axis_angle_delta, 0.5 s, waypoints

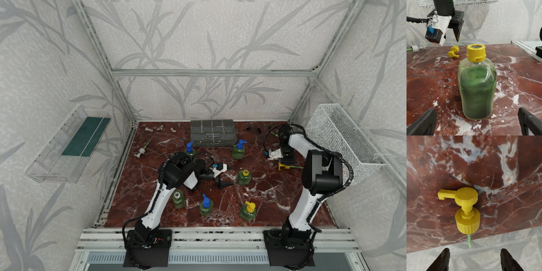R 373 -408 73, 6 -42 -91, 97 -17 15, 50. L 284 -84 59, -3 -100 -5, -100 3 0, 83. Camera -115 56 886, 64 1 -77, 1 -100 -1

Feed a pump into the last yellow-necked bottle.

right position: -0.4 -1.0 -5.2; rotation: 0.15 0.98 -0.10 7.9; gripper: 5.0
left position: 0.1 -0.1 -0.1; rotation: -0.78 -0.35 -0.52 1.1; gripper: 8.2
